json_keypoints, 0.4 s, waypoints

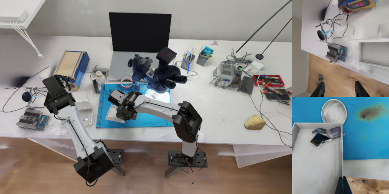R 195 118 122, 16 21 -96, -10 -97 -23, 2. L 191 436 272, 33 64 -69, 10 -75 -65, 47. Camera -171 4 928, 52 1 -85, 3 -100 1
{"right": {"points": [175.3, 93.2, 238.1, 195.8, 128.8, 124.8, 193.6, 107.8, 119.9]}, "left": {"points": [150.9, 359.1, 354.5, 194.1, 411.1, 249.8, 187.1, 461.7, 293.7]}}

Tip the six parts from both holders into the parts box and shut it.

{"right": {"points": [173.7, 98.2, 240.8, 193.7, 134.6, 127.8, 191.5, 115.4, 123.0]}, "left": {"points": [149.9, 359.8, 365.6, 197.1, 415.4, 264.8, 188.5, 463.7, 309.0]}}
